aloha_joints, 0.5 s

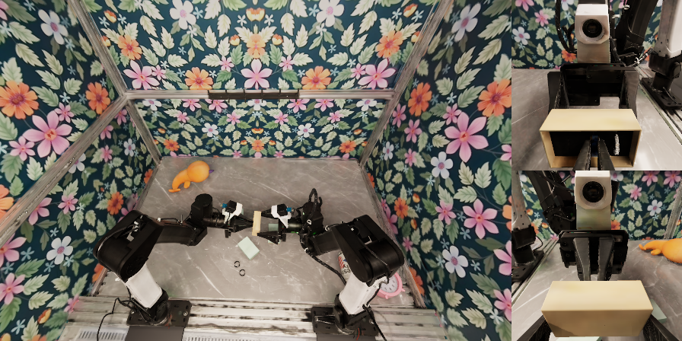R joints 22 101 29 65 -65 -5, 261 -33 155, 4 100 -5, 100 -4 -2, 76. L joints -27 100 36 51 65 11, 260 3 158, -4 -99 -11, -100 3 2, 7. Camera -103 -46 853, 67 5 -74, 4 -100 -3
[-0.474, 1.740, 0.622, 0.881, 1.132, 0.194, 0.08, 0.389, 1.757, 0.502, 1.141, -1.139, -0.081, 0.82]

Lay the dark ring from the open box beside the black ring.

[-0.365, 1.616, 0.564, 0.636, 1.211, 0.419, 0.02, 0.382, 1.759, 0.505, 1.140, -1.149, -0.084, 0.80]
